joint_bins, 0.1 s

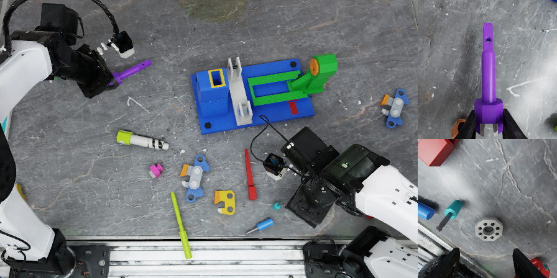R joints 39 66 36 -60 0 -15, 122 -209 55, -1 -1 -100, 80 -60 0, 62. L joints -4 108 74 -41 17 50, 403 226 60, 23 -33 -92, -83 -55 -1, 29. Camera 3 6 815, 32 -1 -95, -1 -100 1

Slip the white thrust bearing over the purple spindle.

128 128 128 128 128 128 168 128 128 128 128 128 128 0
